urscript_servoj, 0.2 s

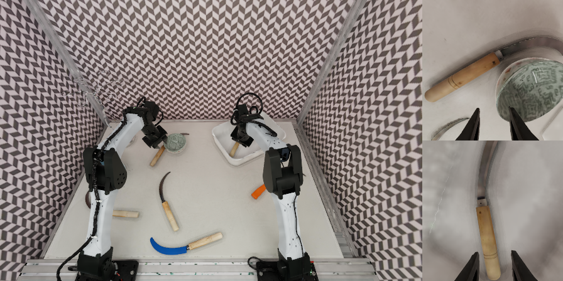R joints 13 136 120 -53 7 46, 539 -199 75, 36 -3 -93, -52 -83 -17, 34. L joints -10 142 135 -73 7 -54, 510 195 85, 15 -16 -98, 67 -71 22, 33. Camera -41 -58 798, 63 1 -78, 0 -100 -1
servoj([0.2271, 2.3732, 2.0949, -0.9218, 0.1170, 0.8016]) # right
rq_move(165) # right
servoj([-0.1758, 2.4699, 2.3512, -1.2654, 0.1262, -0.9395]) # left
rq_move(165) # left

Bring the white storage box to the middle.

servoj([0.1740, 2.2906, 2.0644, -1.0284, 0.0500, 0.8887]) # right
rq_move(166) # right
servoj([-0.1541, 2.3874, 2.3005, -1.2983, 0.1073, -0.7110]) # left
